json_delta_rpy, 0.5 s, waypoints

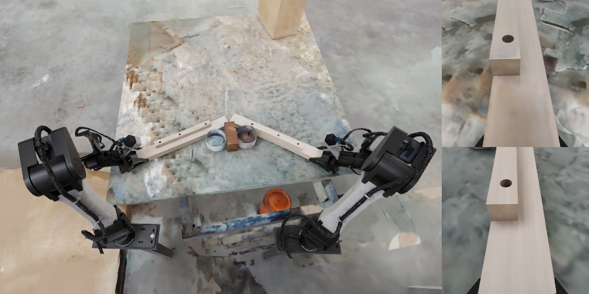R 304 -364 29, 39 75 -53, 88 -48 -2, 45. L 284 285 27, 37 -77 -53, -90 -44 1, 45. Camera -110 -8 850, 47 0 -88, 2 -100 1

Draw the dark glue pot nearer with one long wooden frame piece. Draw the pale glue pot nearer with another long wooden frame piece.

{"right": {"position": {"x": 9.4, "y": -9.7, "z": -6.8}, "rotation": {"roll": -0.7, "pitch": -0.2, "yaw": -2.1}, "grip": 0.25}, "left": {"position": {"x": 8.9, "y": 8.3, "z": -5.3}, "rotation": {"roll": 0.6, "pitch": 0.5, "yaw": 2.2}, "grip": 0.25}}
